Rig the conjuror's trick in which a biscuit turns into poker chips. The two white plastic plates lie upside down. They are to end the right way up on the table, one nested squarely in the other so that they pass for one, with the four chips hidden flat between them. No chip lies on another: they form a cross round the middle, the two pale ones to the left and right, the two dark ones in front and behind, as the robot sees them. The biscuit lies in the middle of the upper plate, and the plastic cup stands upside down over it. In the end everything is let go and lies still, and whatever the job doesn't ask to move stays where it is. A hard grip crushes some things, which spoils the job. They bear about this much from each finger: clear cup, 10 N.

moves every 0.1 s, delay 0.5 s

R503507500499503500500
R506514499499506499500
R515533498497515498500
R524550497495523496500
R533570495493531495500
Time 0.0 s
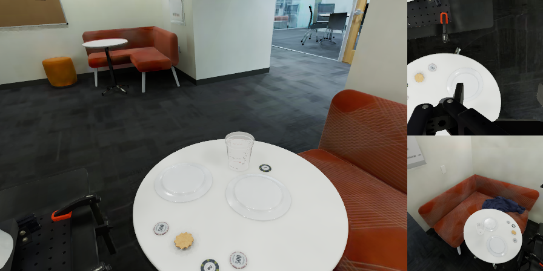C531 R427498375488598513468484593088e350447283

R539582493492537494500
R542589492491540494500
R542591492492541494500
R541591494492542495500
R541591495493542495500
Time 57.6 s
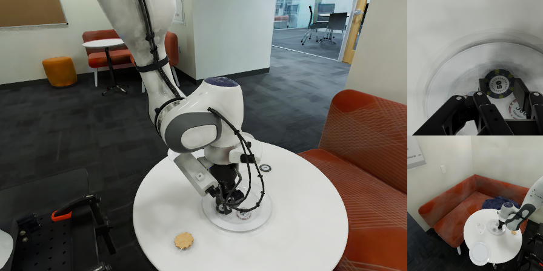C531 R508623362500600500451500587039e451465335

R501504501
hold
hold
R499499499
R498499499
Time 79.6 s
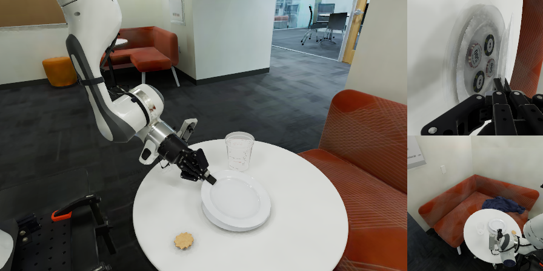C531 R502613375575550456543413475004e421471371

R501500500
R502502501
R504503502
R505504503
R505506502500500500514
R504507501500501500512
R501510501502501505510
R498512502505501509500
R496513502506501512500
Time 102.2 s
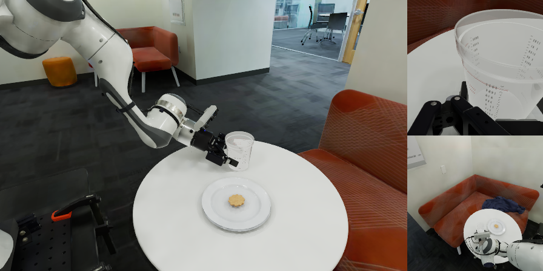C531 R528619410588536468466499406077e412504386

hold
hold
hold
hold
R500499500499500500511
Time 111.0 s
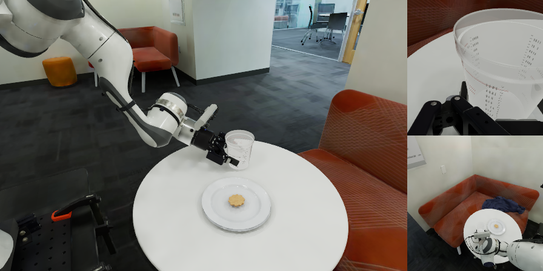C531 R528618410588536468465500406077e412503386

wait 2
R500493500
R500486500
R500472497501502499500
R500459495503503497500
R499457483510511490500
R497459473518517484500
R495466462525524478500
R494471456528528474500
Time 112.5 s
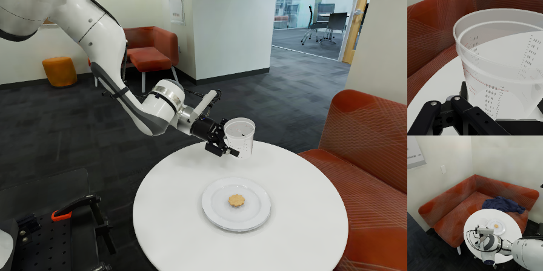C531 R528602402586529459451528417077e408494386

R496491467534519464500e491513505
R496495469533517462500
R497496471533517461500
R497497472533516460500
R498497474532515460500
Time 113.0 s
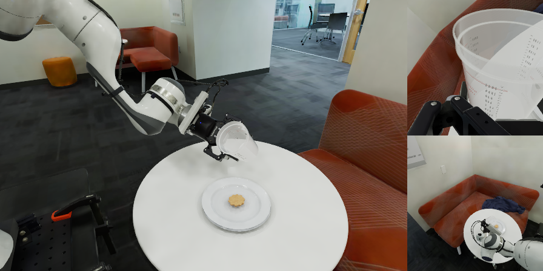C531 R528595387578522442448574458077e405493386

R498497474532515459500
R499497474532515459500
R499497474532515460500e491524505
R500497474532515460500e493522504
R499497474532515460500
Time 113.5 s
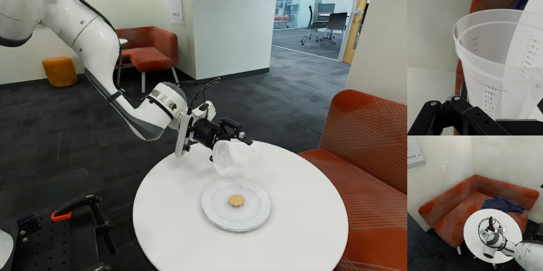C531 R527594376574517434483598506077e402496387

R499496475532515460500
R499497476532514460500
R499498477532513461500
R499504481530512462500
R501510485529510464500
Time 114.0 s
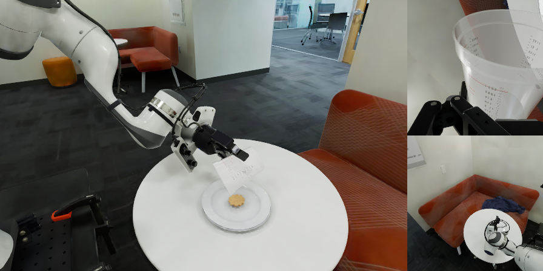C531 R526594366567514427532583546077e399502389

R502518492526508467500
R503524497522506469500
R504524501515503478500e501529501
R506523504509501485500e505525500
R506518506505500492500
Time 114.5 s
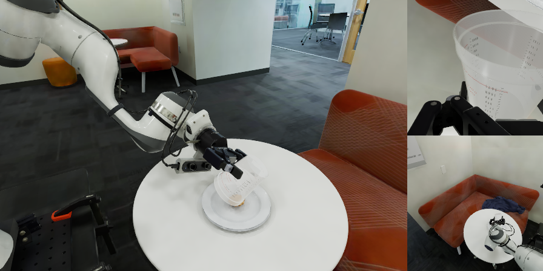C531 R525594356560515421571535561077e397506389

R506513506502500496500
R507509506
R507508505
R507507504
R506507504
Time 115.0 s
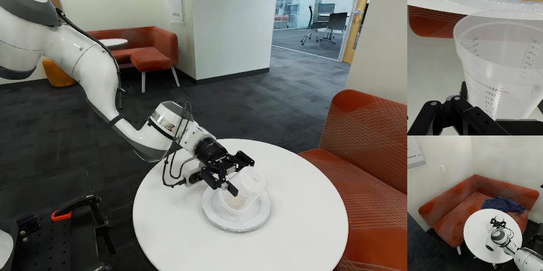C531 R524600354560515421579503561077e396512390

R505507503
R503505502
R500503500
hold
R497498500
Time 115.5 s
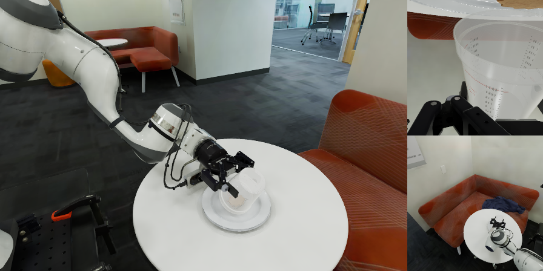C531 R525601355561515422579502561077e397514390

R497497500
R497497500
R498498500
R498498500
R498499500
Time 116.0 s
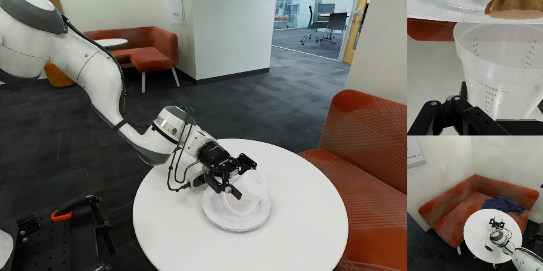C531 R526603355561514422579502561077e398515389

R498499500
R498499500
R498499500
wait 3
R499499498
hold
hold
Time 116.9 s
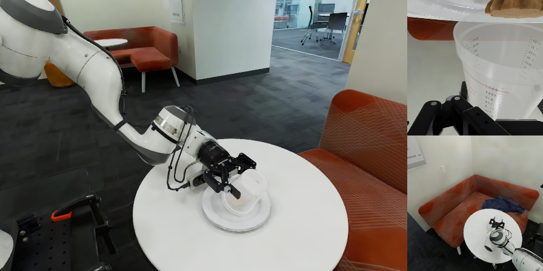C531 R526603355560514421579501561077e398516389

hold
hold
hold
hold
hold
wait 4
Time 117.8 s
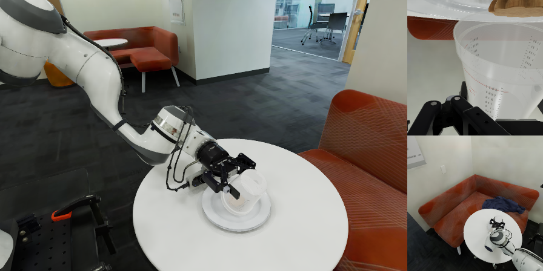C531 R525602355560514421579501561077e397515389

R499503504
R496505508501500500500
R494507511
R492509514502500501500
R491510515e504494500
R491510515e506494500
R493508511
R498504507
R502502503
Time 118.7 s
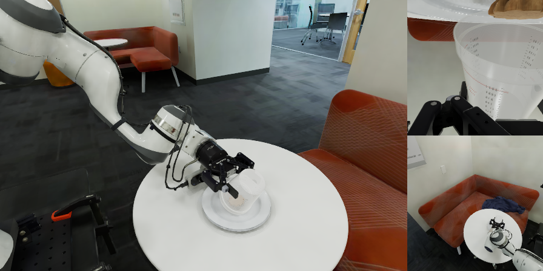C531 R524603357560515422579501561077e397515390

R504501501
R504501501
R504501501
R503501502
hold
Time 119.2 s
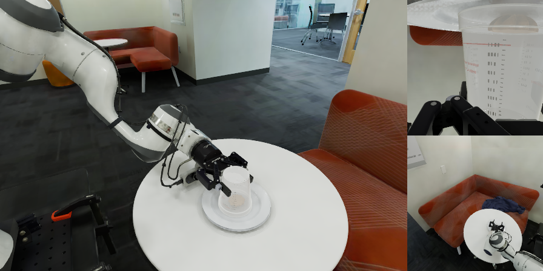C531 R521606360560517422579502561077e396514390

hold
hold
hold
hold
hold
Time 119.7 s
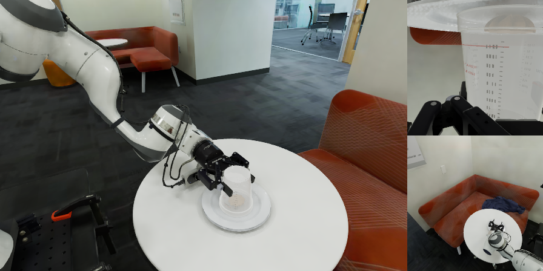C531 R522606360560516421580501561077e398514389

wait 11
R499499499500500500511
R500499500500500500511
R498499502500500500508
R497499505
R491496512
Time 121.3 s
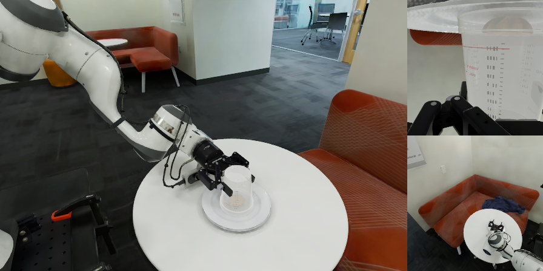C531 R522606361560516421580501561077e399514389

R486493518
R481490525501500501500e492483500
R478488528e492479500
R475478533506501505500
R474469536510501508500
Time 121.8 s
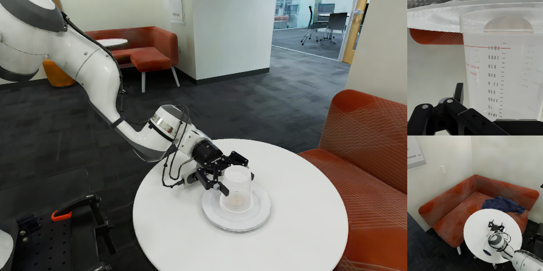C531 R521606361560516422579501561088e397513390

R472460536513502511500
R470454533515502514500
R475461523513502513500
R479471514510502512500
R486486505506501509500
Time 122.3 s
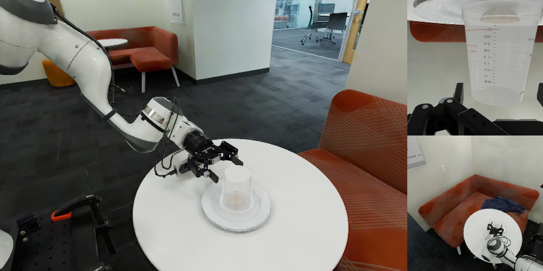C531 R514600372561518423578499562088e393505389

R492495499503501506500
R496501497501500504500
R498503498500499503500
R499503500500499503500
R500503502500499503500
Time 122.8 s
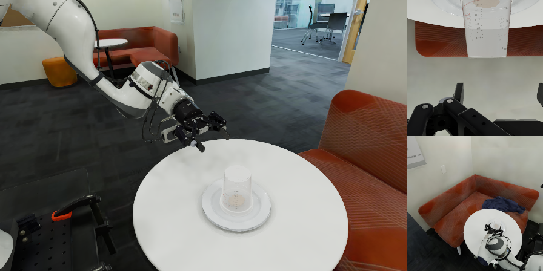C531 R506586383557535426579498561088e390487385

R501503503
R501502502
R501502502
R501502502
R501502501
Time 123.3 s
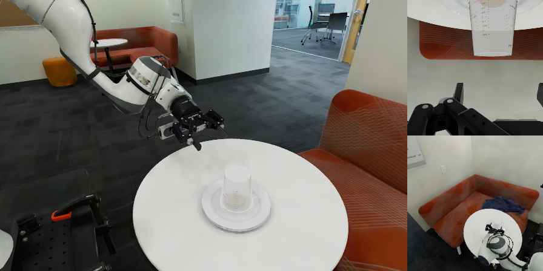C531 R505586382556536426580500561088e390484384

hold
hold
hold
hold
hold
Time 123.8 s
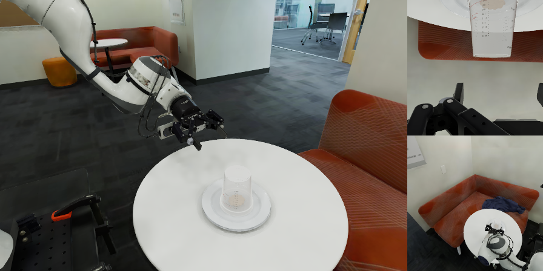C531 R505586383557537426579501561088e390484384

hold
hold
hold
hold
hold
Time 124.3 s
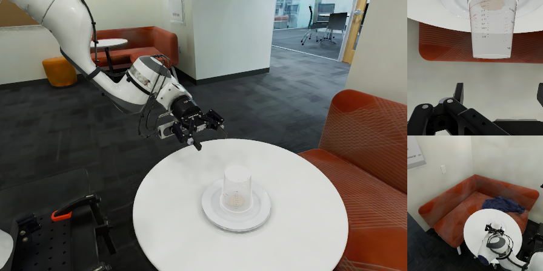C531 R505586382556538426579501561088e390484384

hold
hold
hold
hold
hold
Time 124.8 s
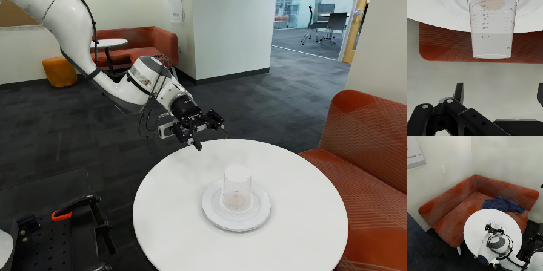C531 R505586382556538426579501561088e390484384

hold
hold
hold
hold
hold
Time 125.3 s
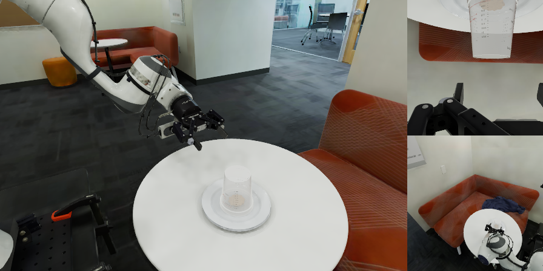C531 R505586382556538426579501561088e390484384

done
